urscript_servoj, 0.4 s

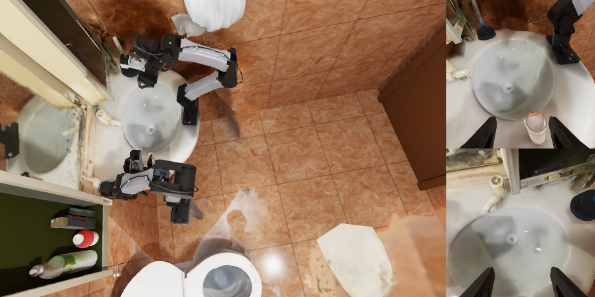R joints 0 38 58 -70 0 0, 177 -224 231, 63 1 -78, 1 -100 -1, 60. L joints -1 70 31 -49 69 96, 159 74 120, -1 -93 -36, -99 5 -11, 59. Camera -188 382 1058, 2 -35 -94, -100 -4 0
servoj([0.0018, 0.6582, 1.0090, -1.2297, 0.0012, 0.0045]) # right
rq_move(88) # right
servoj([-0.0154, 1.2271, 0.5401, -0.8500, 1.2120, 1.6704]) # left
rq_move(91) # left

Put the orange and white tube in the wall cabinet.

rq_move(89) # right
servoj([-0.0158, 1.2341, 0.5371, -0.9667, 1.2240, 1.6738]) # left
rq_move(97) # left
